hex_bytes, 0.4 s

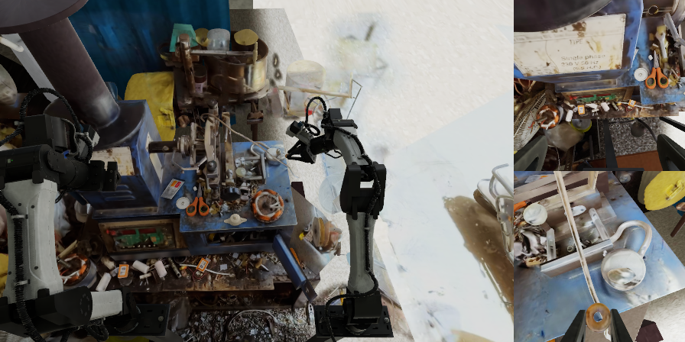R 133 855 667, -79 60 11, 25 15 96, 21. L -380 630 411, 1 88 47, 100 -1 0, 94. Camera 933, 1 82 57, 100 -2 0

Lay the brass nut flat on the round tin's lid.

78488B8CB8087DF7DCCEB800800800800800800000
